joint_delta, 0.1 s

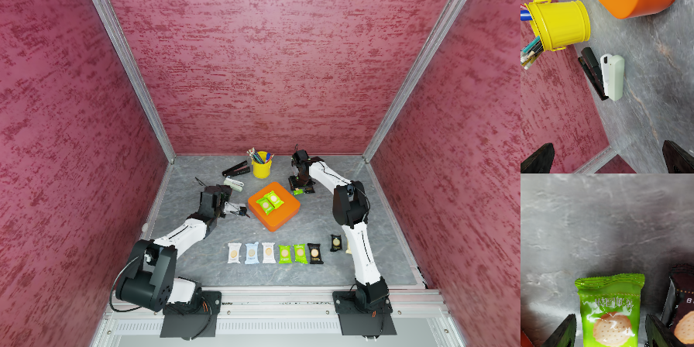R joints 19 142 121 -55 1 6, 509 -129 20, 24 6 -97, 23 -97 -1, 57. L joints -15 79 36 10 -3 98, 383 215 127, 82 -15 -55, -50 27 -82, 91. Camera -131 74 893, 64 -1 -77, -1 -100 1

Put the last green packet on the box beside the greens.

R500505496499498500501 L500500500500500500501
